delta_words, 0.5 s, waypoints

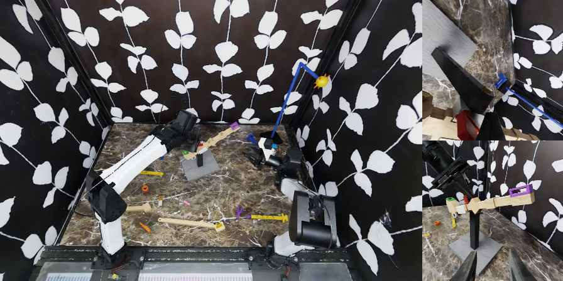R 163 655 490, -86 -1 51, 50 -9 86, 37. L -47 646 539, 35 74 58, 24 -67 71, 0. Camera 892, 1 77 64, 100 -1 0

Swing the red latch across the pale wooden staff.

R left 1 near 1 tipaway 0 open 1 L right 4 down 1 near 28 tipnear 2 cw 2 tipright 1
